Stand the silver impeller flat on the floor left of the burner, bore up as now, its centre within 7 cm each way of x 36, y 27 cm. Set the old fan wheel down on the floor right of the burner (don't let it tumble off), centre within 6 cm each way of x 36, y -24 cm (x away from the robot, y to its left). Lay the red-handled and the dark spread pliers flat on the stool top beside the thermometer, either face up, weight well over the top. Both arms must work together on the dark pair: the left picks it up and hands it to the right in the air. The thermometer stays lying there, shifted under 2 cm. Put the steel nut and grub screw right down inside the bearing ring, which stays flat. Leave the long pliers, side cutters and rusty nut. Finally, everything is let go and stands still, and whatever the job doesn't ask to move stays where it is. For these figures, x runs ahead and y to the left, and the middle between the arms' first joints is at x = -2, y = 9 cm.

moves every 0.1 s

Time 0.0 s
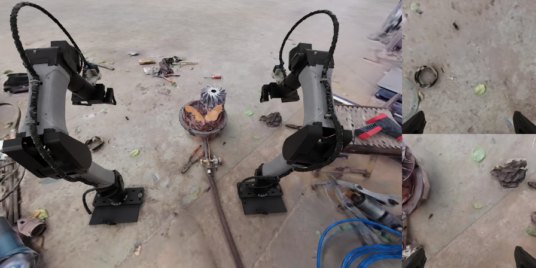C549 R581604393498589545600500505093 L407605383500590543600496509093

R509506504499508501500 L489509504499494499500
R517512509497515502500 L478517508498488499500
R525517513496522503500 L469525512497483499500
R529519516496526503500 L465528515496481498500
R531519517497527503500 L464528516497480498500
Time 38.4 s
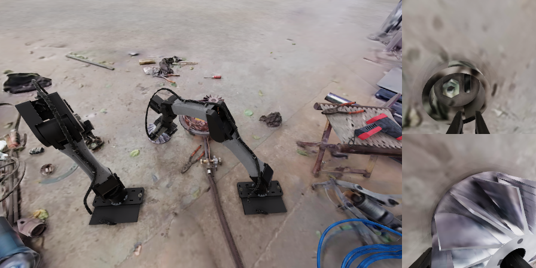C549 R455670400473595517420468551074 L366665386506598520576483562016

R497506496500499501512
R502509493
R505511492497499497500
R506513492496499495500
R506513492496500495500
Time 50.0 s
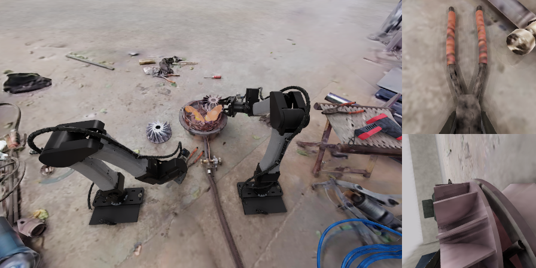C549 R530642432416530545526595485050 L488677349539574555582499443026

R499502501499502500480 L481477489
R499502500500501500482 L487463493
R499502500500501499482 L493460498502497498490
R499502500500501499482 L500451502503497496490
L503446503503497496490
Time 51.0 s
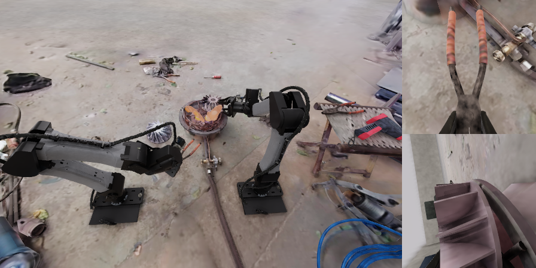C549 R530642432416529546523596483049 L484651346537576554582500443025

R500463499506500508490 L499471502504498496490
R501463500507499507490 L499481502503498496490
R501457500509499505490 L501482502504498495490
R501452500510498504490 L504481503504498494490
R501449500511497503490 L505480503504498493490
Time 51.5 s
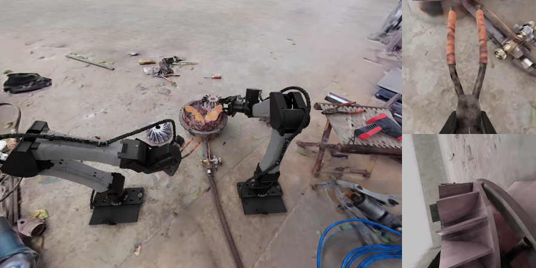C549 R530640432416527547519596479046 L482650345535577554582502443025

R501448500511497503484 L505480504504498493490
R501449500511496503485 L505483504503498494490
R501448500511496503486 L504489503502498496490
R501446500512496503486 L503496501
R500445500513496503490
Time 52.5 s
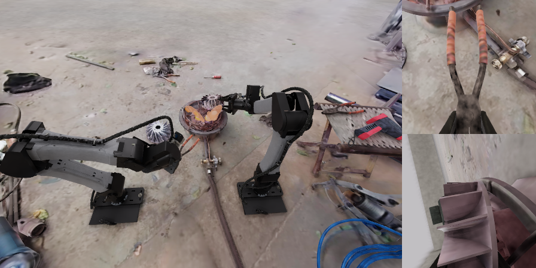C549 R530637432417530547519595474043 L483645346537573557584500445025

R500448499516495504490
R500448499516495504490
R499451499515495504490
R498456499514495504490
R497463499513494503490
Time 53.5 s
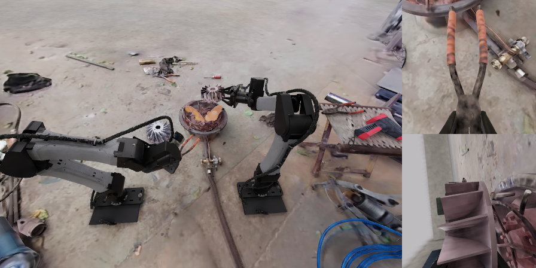C549 R529623431413519546516598489042 L483645346538573557584500445025

R501505502
R501506502
R501506502
R515507497498506498490
R528508492497510497490
R540509487496514496490
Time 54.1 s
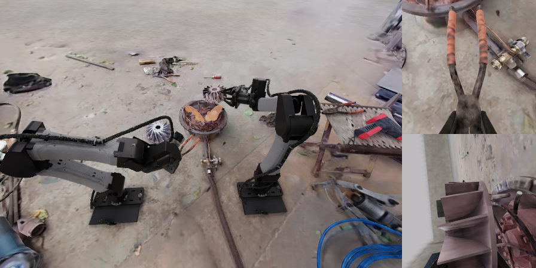C549 R534624431416520550516598488043 L483645346538573557584499445025

R545507483496516495490
R543505482496516495490
R541508481495515495490
R540512481493515496490
R541516481492516496490
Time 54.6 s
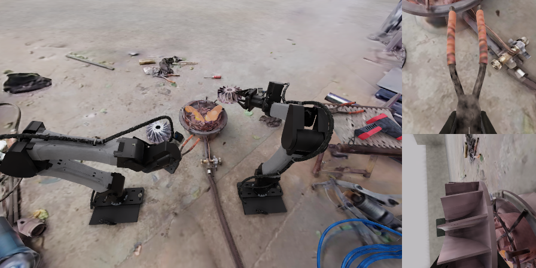C549 R552621426428523566517597484043 L483645346538573557584499445025

R541519480491517496490
R541521480491517496490
R537528481491517496490
R534536483491517497490
R526546486491515497490
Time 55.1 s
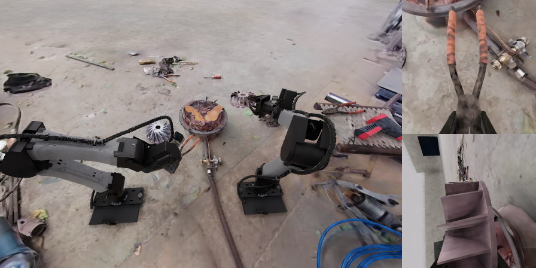C549 R568626419445529578515596475043 L483645346538573557584499445025

R521552489491514497490
R516552493494512497490
R513548497497510496490
R512546500499510496490
R512547502498510496490
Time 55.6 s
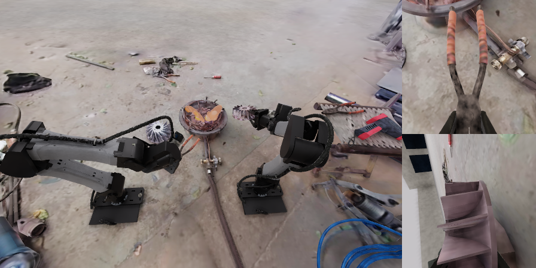C549 R572645415456538582514593465043 L483645346538573557584499445025

R510544501499509497490
R508540502500507497490
R506534502502505498490
R504529502503503498490
R503525502503502498490
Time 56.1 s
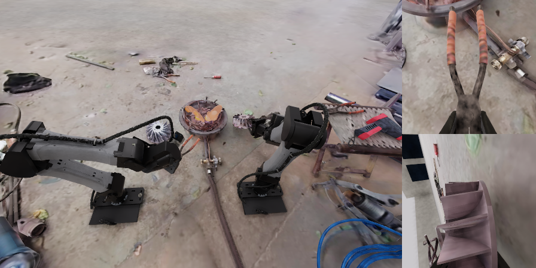C549 R575659415462541583513591461043 L483645346538573557584499445025

R501522501503501498490
R501515500502501498490
R500514499501501499518
R499515498500501499518
R498522496497501499514
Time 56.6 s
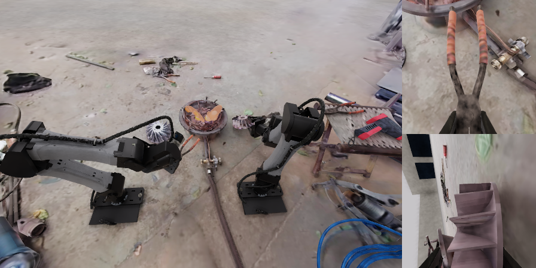C549 R575659418462533587516594471060 L483645346538573557584499445025

R498534492490502500500
R498538490487503501500
R497540489485503501500
R497542490485503500500
R497543490484503500500
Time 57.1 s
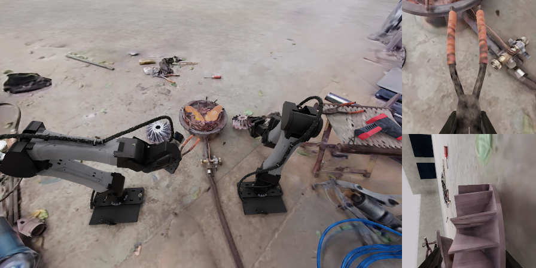C549 R576661419463533587517594471060 L483645346538573557584499445025

R497540490485502500500
R497536490486502500500
R498533490487502500500
R498533490487502500500
R498533489487503500500
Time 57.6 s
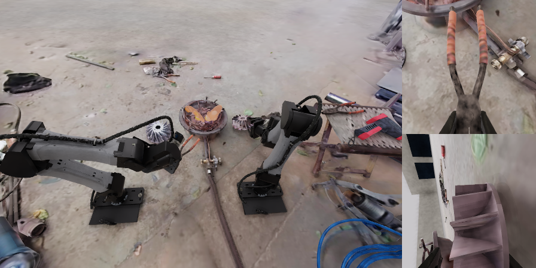C549 R575663419463534586517594470060 L483645346538573557584499445025

R498533489487503500500
R498530489488502500500
R499524490489502501500
R499518490491501501500
R499514491493501501500
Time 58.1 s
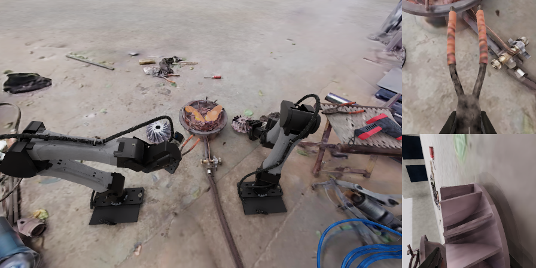C549 R575668418465541584517591463060 L483645346538573557584499445025

R499510493495500501500
R499506494497500501500
R499504495
R499502496
R499503496
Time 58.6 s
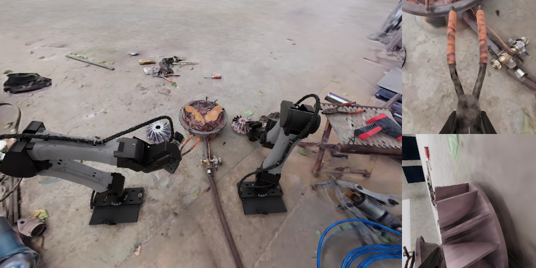C549 R575670417465543583517590460060 L483645346538573557584499445025

R499503497
R499502497
R498502498
R498502498
R498502498
R499502498
R499502498
R499502498
R498502498
R499502498
R502501492497500500500 L502492507500508500490
R505500486495500500500 L505484514500516500490
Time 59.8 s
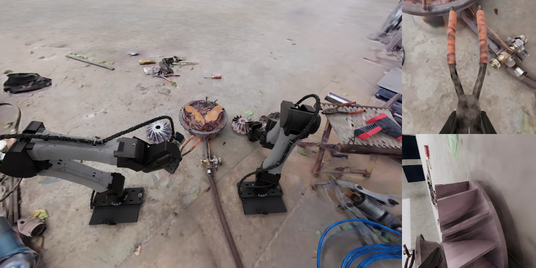C549 R574670416464544582517590460060 L483645347539574555582500443025

R507499481494500499500 L508477520500522499490
R510497481494500497500 L513472522501527498490
R509482486494500495500 L518476517501530498490
R507469492494500494500 L519481513501530498490
R506463496494500494500 L519486509501528498490
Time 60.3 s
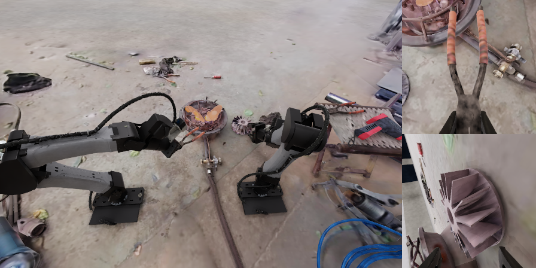C549 R576663409464549579518587454060 L484638357548575544568500427025

R502463497494496491500 L520488510501530497490
R497470491493493488500 L521486513501531496490
R491480487495488485500 L522485517501533495490
R488485486499484482500 L523485516501535494490
R486489487502481481500 L522488514501536494490
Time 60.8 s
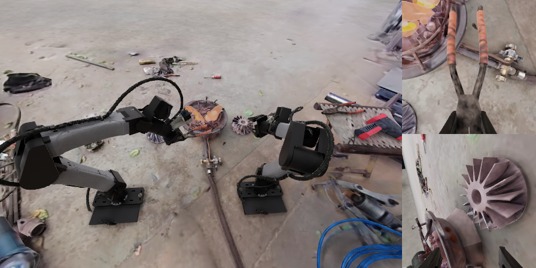C549 R572652405460556573534583455060 L488636367557577529545500411025

R485488488504479480500 L521491512500537494490
R484482491508478480515 L519494511499537494490
R484479492510477481515 L518496511498536494490
R484478492511477481508 L517497510497536493490
R484479492512476482500 L516498508496536493490
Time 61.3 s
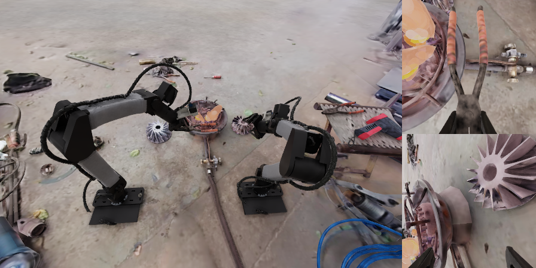C549 R565649400452560564558576472075 L494637380563577509512502401025

R483479492512476482500 L511497497495528493490
R483479492513476483500 L506496486494520493490
R483478492513475484500 L502494476493513493490
R483478492514475484500 L503492477492509493490
R483478493514475485500 L503492481492507493490
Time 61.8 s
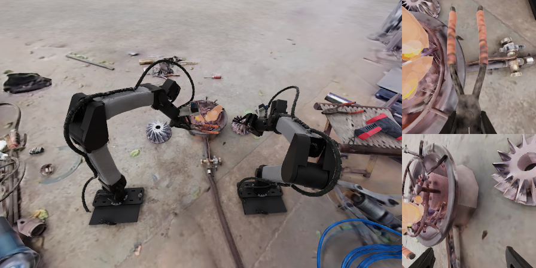C549 R557644395444562555574567500075 L495638382563578500496503400025

R482478492514475485500 L504491483492506493490
R483478491515475486500 L504491485493505493490
R483478491515475486500 L504491488494504493490
R483478491515475487500 L504492492495503494490
R483478491515475488500 L503494494497502495490
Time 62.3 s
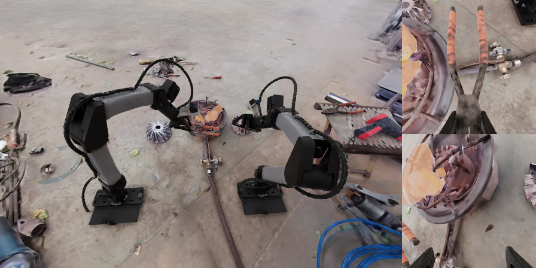C549 R550639390437564544578554532075 L495637378566575493492498400025

R483479491515475489500 L503495496498501497490
R483480490515475489500 L502497498
R482481490515474490500
R483481490515474490500
R483482491515474491500
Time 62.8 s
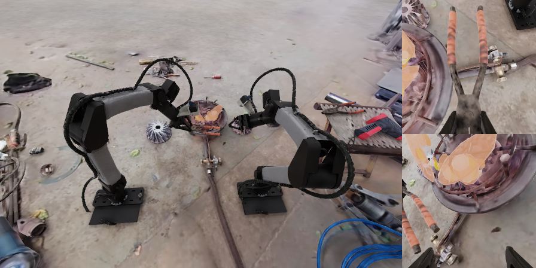C549 R543634386432564535569541560075 L496636378567573491491496400025

R483483490515474492500
R483483490515474493500
R483483490515474493500
R482482490515475493500
R482482489515475494500
